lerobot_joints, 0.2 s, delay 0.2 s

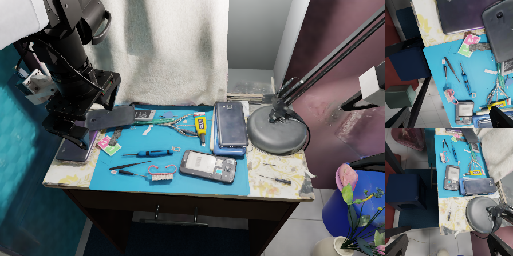R joints -20 95 89 -91 -44 -113, 295 -211 235, 15 69 -71, 99 -7 14, 93. L joints -5 107 97 -80 0 -83, 347 205 159, -1 1 -100, 98 -20 -1, 93. Camera 50 -4 546, 61 6 -79, 8 -100 -2
{"right_j1.pos": -20.0, "right_j2.pos": 95.5, "right_j3.pos": 88.7, "right_j4.pos": -90.9, "right_j5.pos": -44.3, "right_j6.pos": -112.6, "right_grip.pos": 99, "left_j1.pos": -4.5, "left_j2.pos": 106.9, "left_j3.pos": 96.9, "left_j4.pos": -80.4, "left_j5.pos": -0.2, "left_j6.pos": -83.0, "left_grip.pos": 99}

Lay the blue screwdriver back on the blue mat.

{"right_j1.pos": -20.0, "right_j2.pos": 95.5, "right_j3.pos": 88.7, "right_j4.pos": -90.9, "right_j5.pos": -44.3, "right_j6.pos": -112.6, "right_grip.pos": 100, "left_j1.pos": -4.7, "left_j2.pos": 107.3, "left_j3.pos": 96.7, "left_j4.pos": -80.0, "left_j5.pos": 0.1, "left_j6.pos": -83.1, "left_grip.pos": 100}
